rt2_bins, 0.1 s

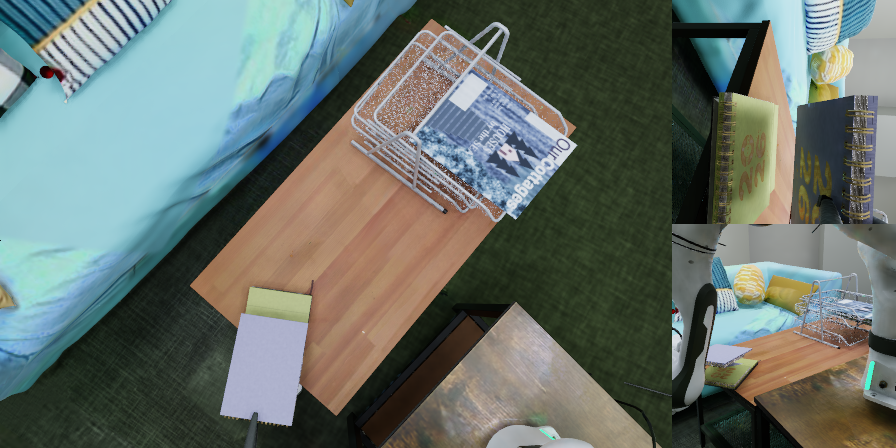R 412 317 123, 60 -78 -16, 10 -13 99, 16. Camera 456 31 1168, 12 -10 -99, -70 -71 -1

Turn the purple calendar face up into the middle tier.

0 128 128 128 128 128 128 255
